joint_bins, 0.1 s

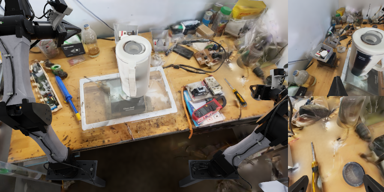R joints -51 107 70 -19 -41 -38, 366 -580 105, 77 9 -63, 3 -99 -11, 91. L joints 10 106 131 -73 56 50, 424 241 404, 50 -75 -43, -85 -51 -11, 0. Camera -127 9 903, 49 -1 -87, -1 -100 1

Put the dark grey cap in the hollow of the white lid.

127 131 127 133 128 128 255 128 128 128 128 128 128 0
